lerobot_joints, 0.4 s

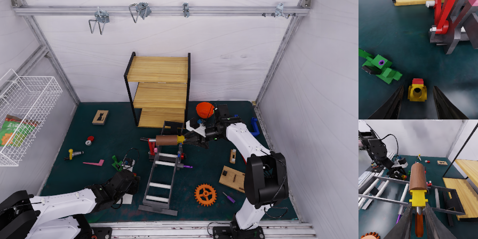R joints 9 96 75 -45 -64 -69, 330 -99 205, 3 91 -40, 100 -1 7, 25. L joints -48 69 18 1 -23 -27, 234 149 31, 69 -16 -70, -22 -97 1, 57. Camera -139 -67 873, 66 0 -75, -1 -100 0
{"right_j1.pos": 9.0, "right_j2.pos": 96.5, "right_j3.pos": 74.8, "right_j4.pos": -45.2, "right_j5.pos": -64.0, "right_j6.pos": -69.3, "right_grip.pos": 27, "left_j1.pos": -47.8, "left_j2.pos": 69.5, "left_j3.pos": 17.9, "left_j4.pos": 1.4, "left_j5.pos": -23.4, "left_j6.pos": -26.6, "left_grip.pos": 62}

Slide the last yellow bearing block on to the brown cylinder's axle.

{"right_j1.pos": 8.9, "right_j2.pos": 96.5, "right_j3.pos": 74.8, "right_j4.pos": -45.2, "right_j5.pos": -64.0, "right_j6.pos": -69.3, "right_grip.pos": 0, "left_j1.pos": -46.6, "left_j2.pos": 71.8, "left_j3.pos": 16.1, "left_j4.pos": 5.8, "left_j5.pos": -21.1, "left_j6.pos": -24.5, "left_grip.pos": 61}
